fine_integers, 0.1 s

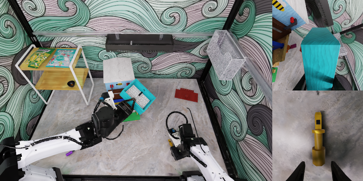R 164 -280 30, 20 9 -98, 37 -93 -1, 46. L 298 -39 303, 82 -55 -13, -15 -42 89, 39. Camera -124 -68 885, 65 1 -76, 1 -100 0
16369,-28048,3041,-30201,-5771,-3300,4552,29807,-3928,30344,17509,4775,10445,3885

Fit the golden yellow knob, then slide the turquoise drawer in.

16819,-27997,2313,-30310,-5800,-3427,4644,29806,-3929,30341,17510,4776,10445,0
